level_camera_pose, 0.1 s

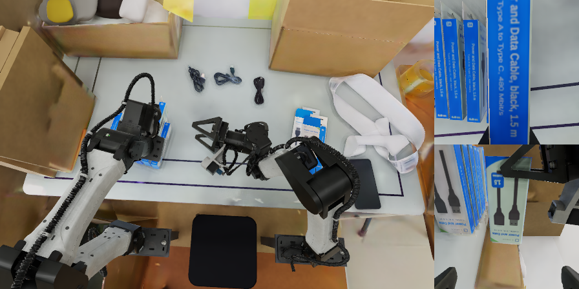R -57 688 279, -97 1 26, 0 -100 1, 93. L -193 684 234, -2 94 33, 97 9 -21, 22. Camera 817, 0 94 33, 100 0 0
R486672320403501526500400501093 L452671309498594533597509479022

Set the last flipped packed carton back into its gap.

R487672319403501525499400501094 L437672305504594534595507470020
